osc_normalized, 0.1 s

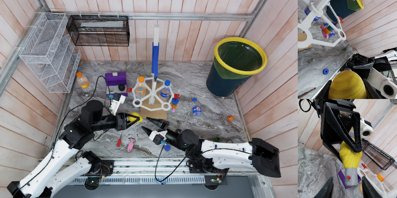R 139 25 270, 47 87 14, 67 -45 59, 41. L 151 76 298, 27 -90 -34, -43 -43 80, 44. Camera -130 20 947, 50 -1 -86, -1 -100 1

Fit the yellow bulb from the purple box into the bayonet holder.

[0.009, 0.016, 0.006, 0.003, -0.003, -0.004, 0.08, 0.000, 0.000, 0.000, 0.000, 0.000, 0.000, 0.19]
